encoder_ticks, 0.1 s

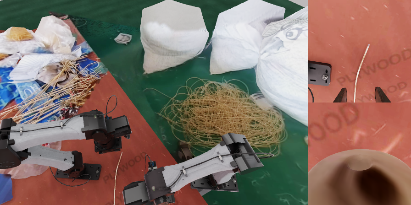R joints 110 92 67 -65 0 98, -95 -50 93, -1 0 -100, 21 -98 0, 81. L joints -68 68 55 -75 -3 -80, 76 145 126, 6 -2 -100, 21 -98 3, 38. Camera -185 -45 869, 57 3 -82, 6 -100 1
3298,3094,2810,1307,2043,3163,81,1274,2819,2672,1196,2016,1138,38

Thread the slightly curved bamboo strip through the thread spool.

3298,3094,2810,1307,2044,3163,75,1164,2828,2624,1234,2035,1066,38
